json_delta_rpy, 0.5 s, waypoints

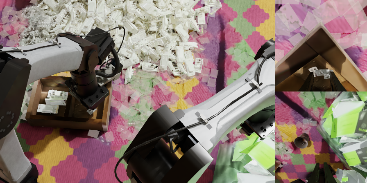R 245 -313 182, -2 2 -100, -57 -82 0, 9. L 275 66 28, -2 0 -100, -47 -88 1, 30. Camera -86 -175 870, 45 13 -88, 28 -96 0

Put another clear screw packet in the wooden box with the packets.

{"right": {"position": {"x": 0.6, "y": -0.7, "z": 0.5}, "rotation": {"roll": -0.4, "pitch": 0.0, "yaw": 0.2}, "grip": 0.09}, "left": {"position": {"x": 16.8, "y": -11.8, "z": 66.3}, "rotation": {"roll": -1.1, "pitch": -6.5, "yaw": -4.4}, "grip": 0.19}}
